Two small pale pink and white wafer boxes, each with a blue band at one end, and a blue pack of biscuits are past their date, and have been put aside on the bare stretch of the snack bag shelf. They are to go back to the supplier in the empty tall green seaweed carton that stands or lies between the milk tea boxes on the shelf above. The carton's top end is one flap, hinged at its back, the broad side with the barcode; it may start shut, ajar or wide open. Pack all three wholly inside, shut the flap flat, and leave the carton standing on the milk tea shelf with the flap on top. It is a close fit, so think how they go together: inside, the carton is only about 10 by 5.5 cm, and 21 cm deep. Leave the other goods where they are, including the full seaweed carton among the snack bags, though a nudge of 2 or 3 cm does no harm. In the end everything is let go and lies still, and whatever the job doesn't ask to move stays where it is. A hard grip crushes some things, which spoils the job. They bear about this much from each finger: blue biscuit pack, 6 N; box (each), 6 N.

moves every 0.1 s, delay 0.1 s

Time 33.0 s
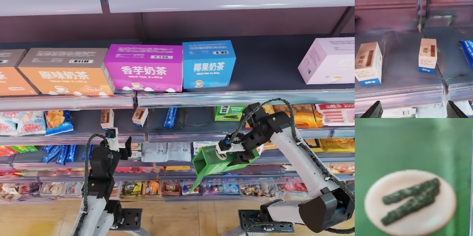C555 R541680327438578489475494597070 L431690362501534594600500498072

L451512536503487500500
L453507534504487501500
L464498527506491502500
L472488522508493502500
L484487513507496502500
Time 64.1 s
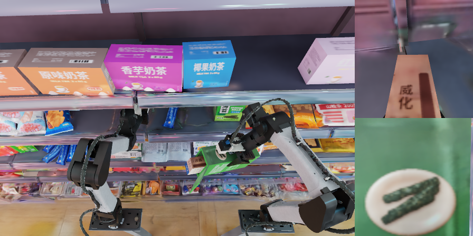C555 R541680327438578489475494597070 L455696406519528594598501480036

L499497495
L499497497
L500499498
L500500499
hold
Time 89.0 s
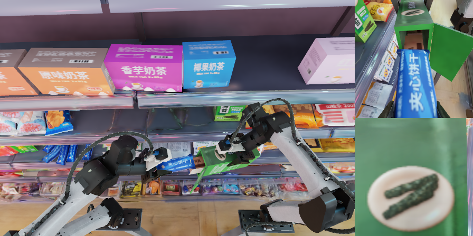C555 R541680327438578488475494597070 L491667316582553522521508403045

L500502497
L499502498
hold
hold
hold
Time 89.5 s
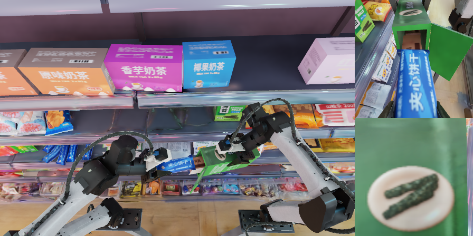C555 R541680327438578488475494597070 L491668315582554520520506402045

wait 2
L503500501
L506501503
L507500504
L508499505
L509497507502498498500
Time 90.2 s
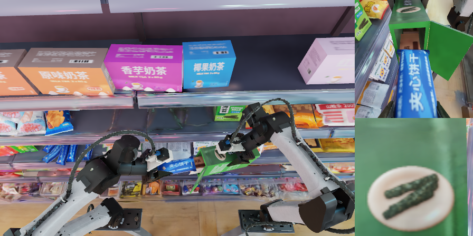C555 R541680327438578488475494597070 L492669315581556518519504402045

L509495508503498498500
L509496509503498498500
L510496509503498498500
L509496508503497498500
L510496508503497498500
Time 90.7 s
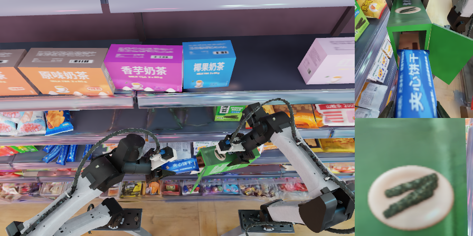C555 R541680327438578488475494597070 L495670316581556517518503402045

L510497508503497498500
L510497509503497499500
L510498509503497499500
L510498509503497499500
L509497509503497498500
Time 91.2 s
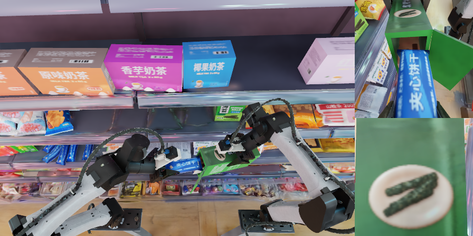C555 R541680327439578489475494597070 L498671316581556517518503402045

L510496509503498498500
L511496509503498498500
L512495508504498498500
R498499499 L500500500500500500500
R498499500 L500500500500500500500
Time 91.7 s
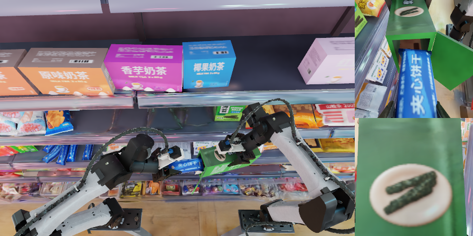C555 R541680327440579489475494597070 L500673317579558517519503402045

R498498500
R497498500
R497498499
R497499500 L497497499505499500500
R498499500 L494496497509498501500
L494495499514496502500
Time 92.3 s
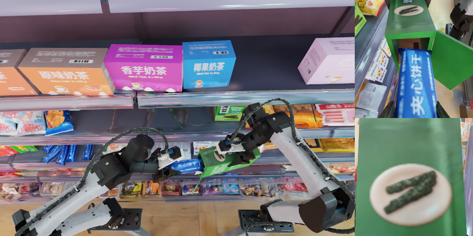C555 R541680327438578488474495597070 L499671316580557519519506402045

L496498501516494503500
R502502500 L497503504517493505500
R503503501 L498505508518491505500
R503503501 L498504510514492504500
R503502501 L498503511510493502500
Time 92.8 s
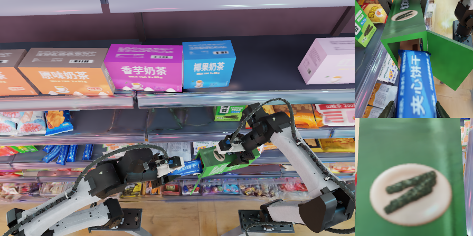C555 R540679326437577487474495597070 L499670313577556530521523405045

R503502501 L498503512506494501500
R503502501 L498503510505495501500
R503502499 L499503508504496500500
R502502499 L499503508504497500500
R502501499 L499502506503497500500
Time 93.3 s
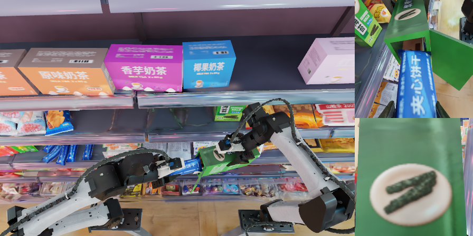C555 R540680327438577489474494596070 L498671315576556534523526406045

L499500504
L500499502
hold
hold
L500500498
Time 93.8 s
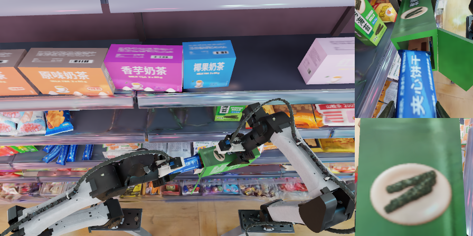C555 R541680327438578488474494596070 L498671317574555538526528408045

hold
hold
hold
hold
L502501498
L504501497
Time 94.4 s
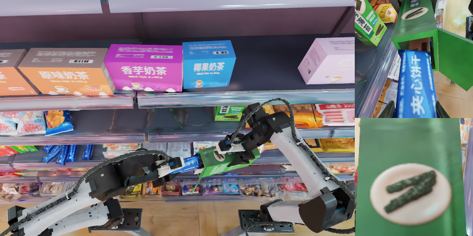C555 R541680327438578488474494597070 L498671316575555538526528408045

L506501498
L506501501
L507501504
L508500504
L506499504
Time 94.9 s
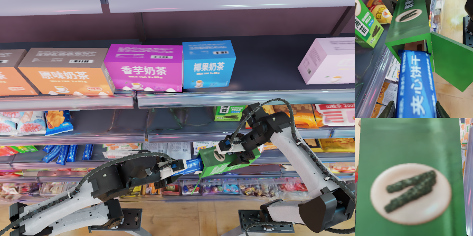C555 R541680327439578488474494597070 L501672315575555536524529407045

L504498503
L502498503
L501498502
L501498502
L501498502
L501498502
L501498502
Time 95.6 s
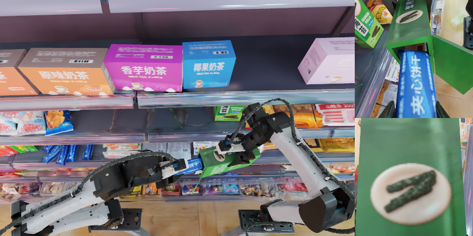C555 R541680327439579488474494597070 L501672316575555537525528407045

L500498501
L500497501
L500497501
L500498501
hold
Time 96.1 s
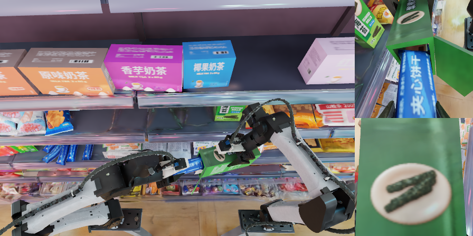C555 R541680327439578488474495597070 L502671316575555537525528407045

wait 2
L502501501499501499500
L504502502498501498500
L505502502498502498500
L507503503497502498500
L508504503497502497500
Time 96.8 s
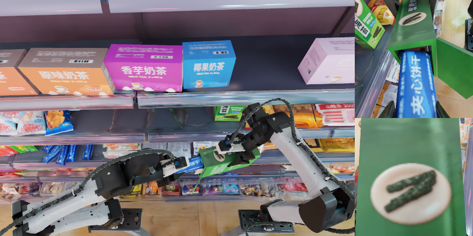C555 R541680327439578488474495597070 L503671317576555536526527407045

L508504502497502497500
L508504501497502497500
L508506502496502497500
L507506502496502497500
L508506502496502497500
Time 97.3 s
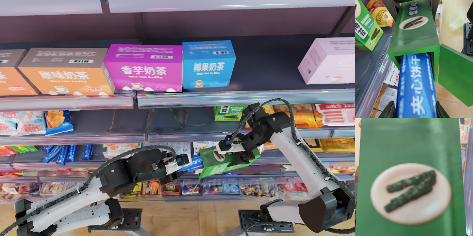C555 R541680327438578488474494597070 L505672318577554534525523406045

L509507502497502497500
L508507501497502498500
L508507501497502498500
L508506501497501498500
L508506500497501498500
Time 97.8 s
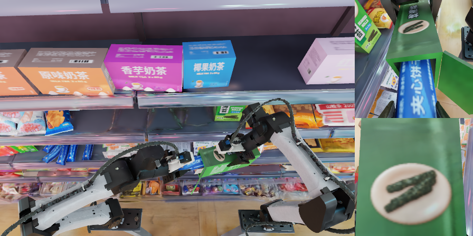C555 R541680327438578488474494597070 L508672319579553532525520405045

L508506500497501498500
L509506500497501498500
L508506500497501499500
L509505500497501499500
L509505501497501499500
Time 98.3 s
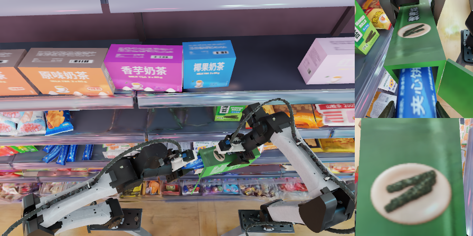C555 R541680327438578488474494597070 L511673320579553531526517405045

L508504500498501499500
L508503500498501498500
L509502500497501498500
L508502500497501498500
L509502501497501499500
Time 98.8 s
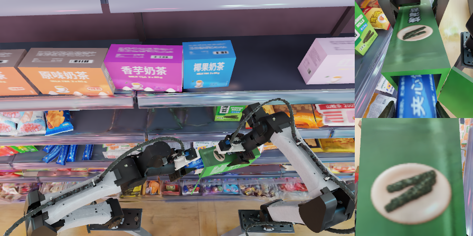C555 R541680327438578488474494597070 L513674321580552530526515405045

L509502501497501499500
L509502500
L509502500498501498500
L509502500498501498500
L508502500
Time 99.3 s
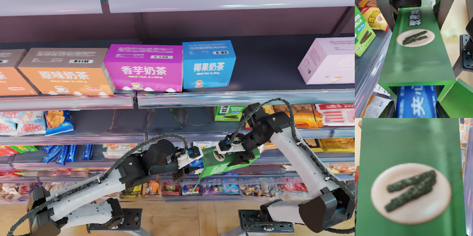C555 R541680327438578488474494597070 L516674322580552529526512404045

L506501499
L504501498
L503500498
L503500498
L503500498
L502500498
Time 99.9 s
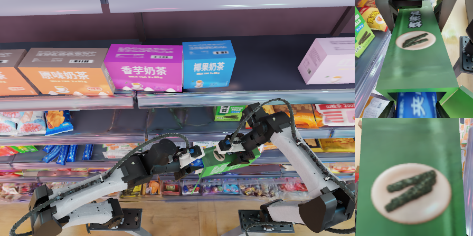C555 R541680327438578488474494597070 L517675322581552528526511404045

hold
hold
hold
L500500499499501500523
L500500499499501500523
L500501500499500500513
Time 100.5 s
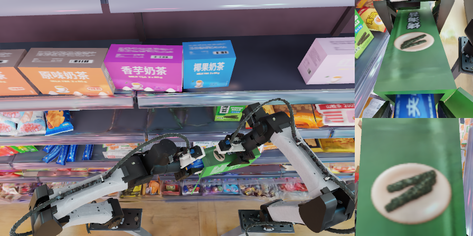C555 R541680327439578488474494597070 L518675322581551527525511404067

hold
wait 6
L490500497
L480499495
L466497490
L455500488
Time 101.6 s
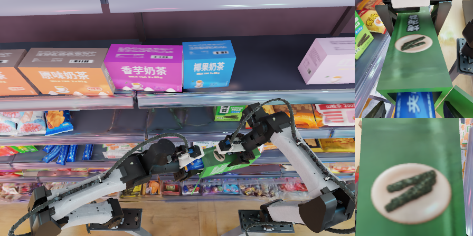C555 R541680327439578488474495597070 L513670321583548528527510404067

R501496500502503505500 L455501485499496502500
R502493499504505511500 L459501484497494502500
R503488496506508517500 L467497485496488500495
R503486494506510522500 L472492488495483499495
R500485495506509524500 L476488490494478497494
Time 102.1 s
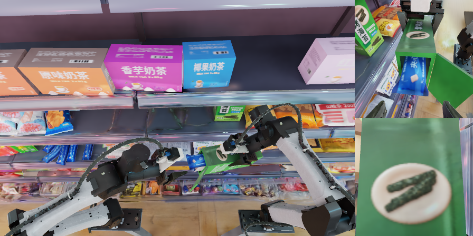C555 R543677326430571498483486598070 L502663314585542533533508406063

R497485498506509524500 L476482495494474495500
R495485500506508524500 L476474501495471493495
R494484501506508524500 L474470505496469493500
R494483502506508524500 L477470508497470494495
R493482503506508523500 L480471509498472496500
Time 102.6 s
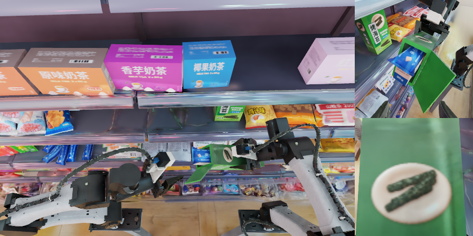C555 R543673324415550513501476597070 L498649307581534547551497414055

R493481504506508523500 L488476512499476499494
R493480505507508523500 L494477511500480501500
R493479507507508524500 L498476510501485502494
R493477509508509524500 L501474507501488503500
R492472511509510525500 L502473505501491503495
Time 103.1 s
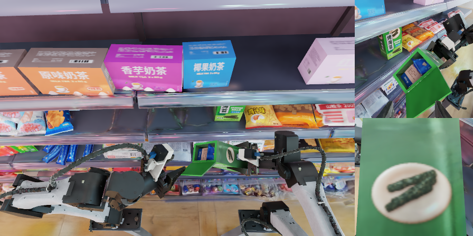C555 R541670323407526526519472594070 L501635307574532560565491424046

R491468512511511526500 L503473503501492504500
R489462514513513528500 L502478503502493504495
R489457516514516530500 L502483502502493505500
R490451520515520533500 L497490504502494505500
R493445522517524536500 L495494504502494505500
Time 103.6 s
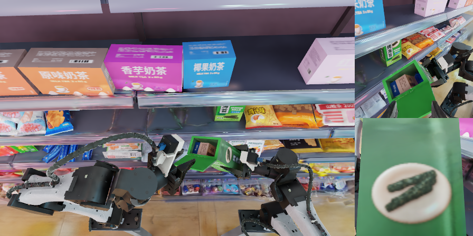C555 R533665323406498534533474591070 L507622306572531562568489427040

R497441523517526537500 L492502505503495506500
R502441525516528537500 L491505505503496506500
R510445524515526533500 L491507505503496506500
R516449520514524529500 L492506505502497505500
R522455514512520524500 L492505505502497505500
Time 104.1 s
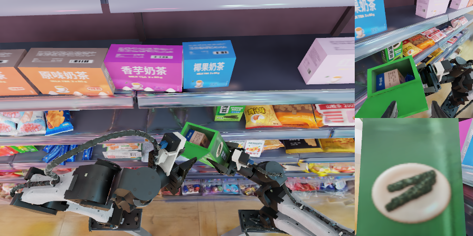C555 R525657329417471547554478581070 L507622306570532564569491428040

R524461508511516520500 L492505504502497504500
R521468503509512516500 L493504504502497504500
R518477503506509512500 L495503503502498502500
R515482502505508510500 L497502502
R514484502504507509500
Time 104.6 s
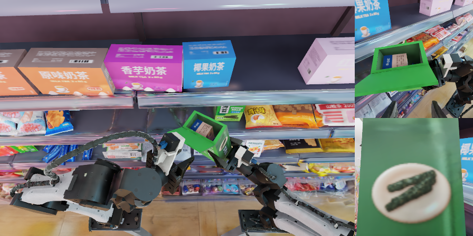C555 R527651330422462551561478577070 L505622307568533566571494430040

R513484502504507509500
R511485500504505508500
R509486499504503506500
R506490499503502504500
R503494499502501502500
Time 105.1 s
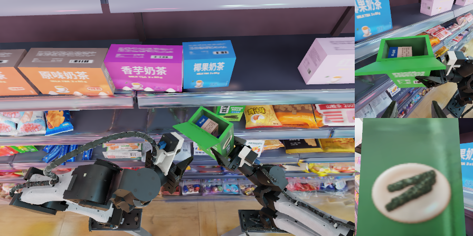C555 R530648331428456554566480572070 L505623308567533566571494430040

R501497499 L501498499
L501498499
L501498499
R498502500 L501498499
R498503501
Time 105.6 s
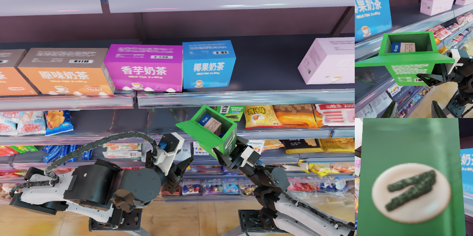C555 R531647331430454554567481571070 L505623308567533566571494430040

R498503501
R498503501
R498503501
R498503501
R498502501
R498502500
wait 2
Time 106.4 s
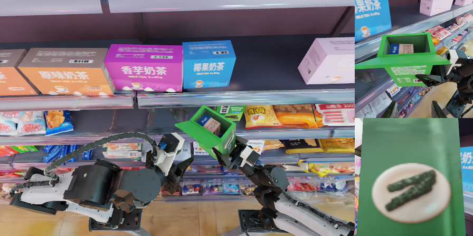C555 R530648331429455554567481572070 L505623307568533566571494430040

hold
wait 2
L508504509498499500500
L516508518496499500500
L524508526494499502500
L529506526492501503500
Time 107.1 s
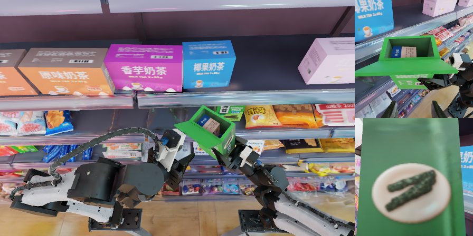C555 R530648331429455554567481572070 L507624313564535568574493433040

L528491521492504504500
L524479517492506504500
L521478518494506504500
L520486520495506505500
L523505523496505508500
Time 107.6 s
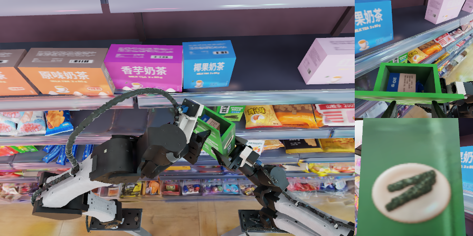C555 R530648331429455554567481572070 L517612324565537566574487434040

L528515524497505508500
L528525521497505508500
L526526518497505506500
L522521514498504502500
L520518512499504500500
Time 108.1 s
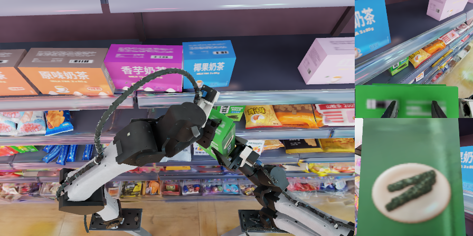C555 R530648331429455554567481572070 L526617333563543564574491434040

L517515509499503500500
L513510507
L509506505
L507507504
L506508503
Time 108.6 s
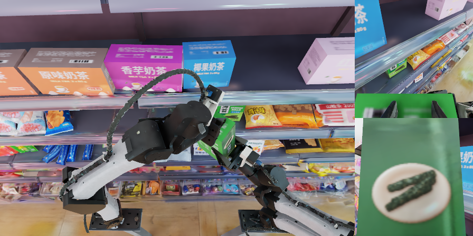C555 R530648331429455554567481572070 L529620335564543564573490433040

L505508502
L505508502
L504508502
L503506502
L503503501
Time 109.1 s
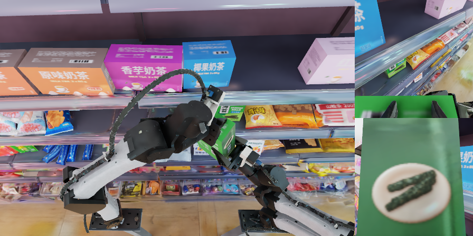C555 R530648331429455554567481572070 L530621336565543563573490432040

L502503500
L501503500
L500503500
R501498500 L500503500
L500503500
R501498500 L500503500
L500503500
R501498500 L500503500
L500503500
L500502499
R500498499 L500503499
R500498499 L500502499
R500498499 L500502499
L500502499
L500502499
L500502499
L499502499
L494497495
L488491490
L478484481
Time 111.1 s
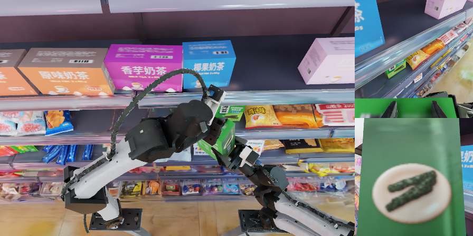C555 R530648331428456553566480572070 L530621336565544562573490432040

R501498500 L470477473
R510487503500503501500 L461471466
R519476505499506502500 L451465463501498496500
R531461508498510502500 L446462465502497495500
R537454510496512503500 L446465469502496494500
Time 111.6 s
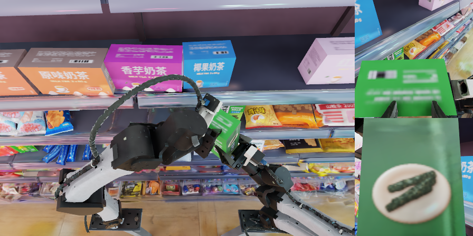C555 R536637330433448554571479568070 L521615321566547559569492429040

R538456514493513502500 L455474479502494496500
R534467520488512500500 L465480487501494496500
R531476528484511499500 L475484497501494495500
R532480531481511499500 L483488502501494495500
R534483537482510501500 L488490504501495496500
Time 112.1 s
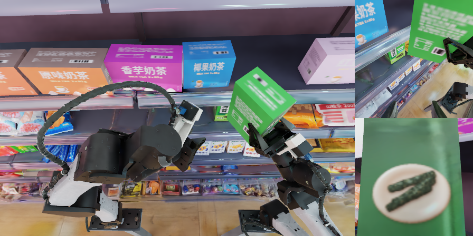C555 R556606330452437561586481548070 L512611315564548560571493430040

R535487543482510502500 L490488503502496495500
R537499557482510504500 L491486503502497494500
R540507567482509506500 L492485502502497493500
R538514575484509507500 L493486502501498493500
R535514577487508508500 L494487501501499494500
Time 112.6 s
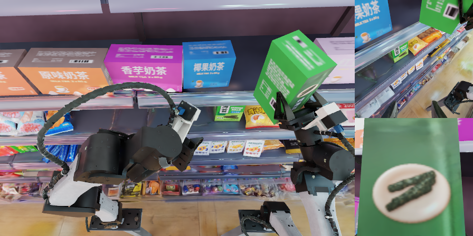C555 R574595350469442575595489531070 L510610315563546562572493431040

R525514577491507508500 L497490501501499495500
R521513576495509507500 L500494501
R518514573497510507500 L502498500
R516511568499511506500 L502501500
R512511554500510505500 L502502499
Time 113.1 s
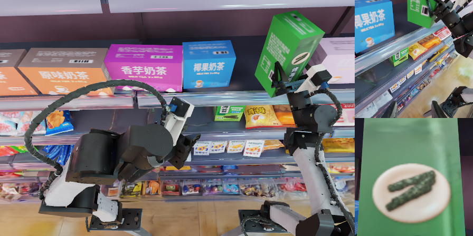C555 R580600379478446581597497524070 L509608316564543563573490432040

R511512543500509504500 L502502499
R509515526500507503500
R506516516499505502500
R504518511498503501500
R502521510497502501500
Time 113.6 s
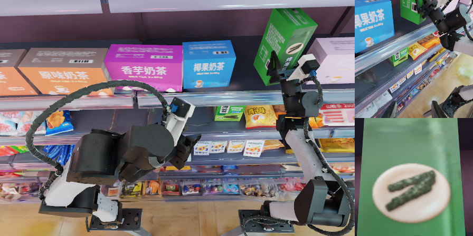C555 R583601389484442580598498518070 L509608315564543563573491432040

R502526512495502501500
R502530515493502501500
R502531516492502501500
R502530516491502502500
R502529515491502502500
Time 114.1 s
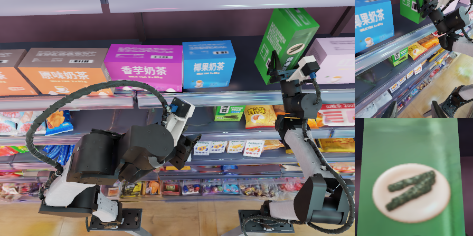C555 R583601388484439577598497518070 L509608315564543563573491432040

R502528514491501502500
R502528514491501502500
R502528515490501502500
R502525514491501501500
R501518511493501501500
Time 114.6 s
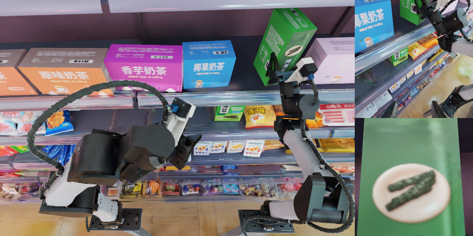C555 R583605391485442580598498517070 L509608315564543563573491432040

R501511506496501500500
R500504502
hold
hold
R500500500500500500523
